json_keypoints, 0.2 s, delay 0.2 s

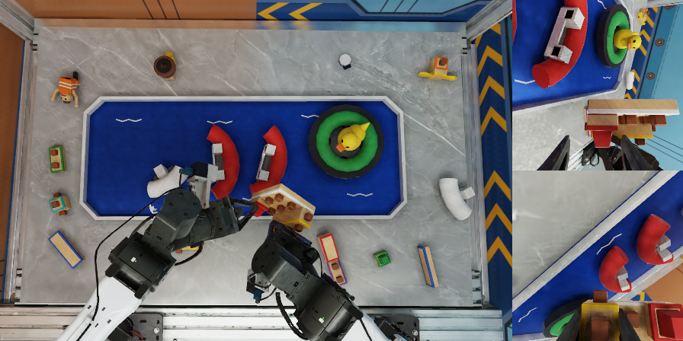R 247 -64 131, 48 18 -86, 48 76 43, 31. L 288 9 164, 26 -76 -60, 19 -57 80, 49. Camera 301 -10 860, 10 -1 -100, 1 -100 1
{"right": {"points": [189.1, -85.7, 233.8, 234.9, -83.7, 119.9, 259.4, -44.6, 141.9]}, "left": {"points": [257.4, 100.0, 236.0, 294.8, -10.5, 191.4, 281.8, 29.2, 136.0]}}

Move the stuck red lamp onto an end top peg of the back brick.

{"right": {"points": [188.8, -87.1, 233.4, 242.2, -73.8, 126.3, 251.8, -58.5, 134.8]}, "left": {"points": [258.5, 100.8, 238.3, 298.7, -9.4, 195.6, 286.6, 29.3, 139.9]}}
